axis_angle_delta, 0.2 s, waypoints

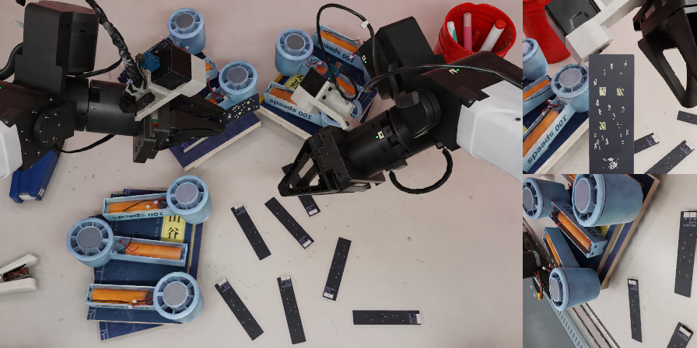R 250 -56 162, -15 75 -65, 32 -59 -74, 38. L 319 45 206, 10 -92 -38, -99 -6 -12, 19. Camera -2 -3 711, 44 -2 -90, -2 -100 1

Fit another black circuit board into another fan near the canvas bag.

right position: 0.0 -0.5 -1.6; rotation: -0.92 -0.35 0.19 11.0; gripper: 4.0
left position: 1.8 1.4 -1.2; rotation: 0.77 0.54 0.35 14.6; gripper: 0.0
